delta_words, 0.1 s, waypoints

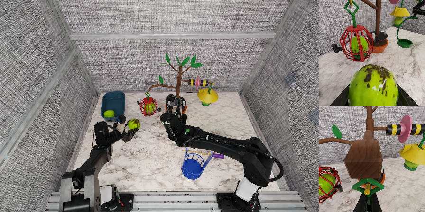R 85 636 506, 14 24 96, 99 1 -14, 8. L -151 713 458, 68 23 70, 71 0 -70, 62. Camera 887, -1 77 64, 100 1 0

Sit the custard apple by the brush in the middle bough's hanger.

R left 1 down 16 away 7 tipnear 1 tipright 1 close 8 L right 0 tipaway 0 close 7
